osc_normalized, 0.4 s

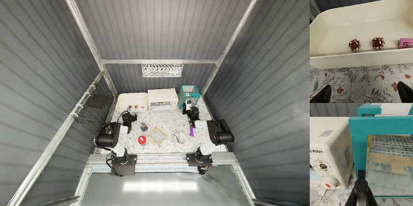R 446 -253 143, 95 15 -26, 16 -99 0, 14. L 399 306 74, 90 11 -43, 6 -99 -11, 93. Camera -115 49 882, 63 0 -77, -1 -100 -1

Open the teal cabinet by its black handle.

[-0.250, -0.124, 0.000, 0.000, 0.001, -0.005, 0.73, 0.000, 0.000, 0.000, 0.000, 0.000, 0.000, -1.00]
